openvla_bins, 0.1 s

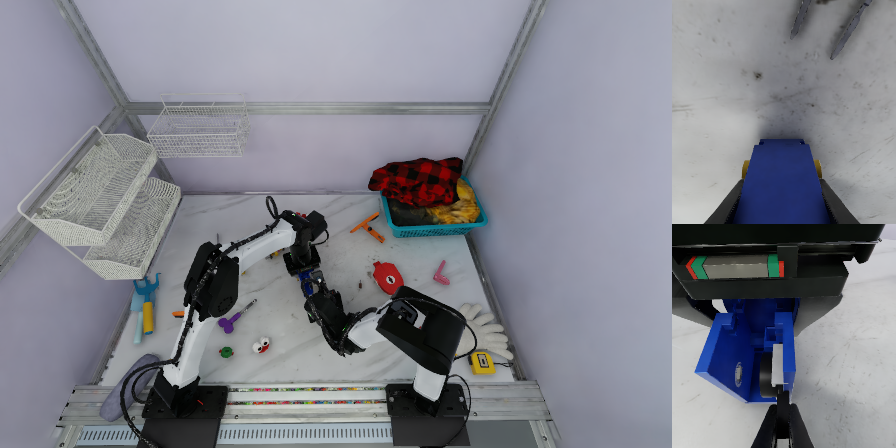R -57 209 892, -31 -31 90, 93 -28 23, 7. L -102 156 935, 1 63 77, 93 -28 22, 47. Camera 883, 1 -62 -79

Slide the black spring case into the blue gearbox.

127 128 129 128 127 127 50 128 128 128 128 128 128 5
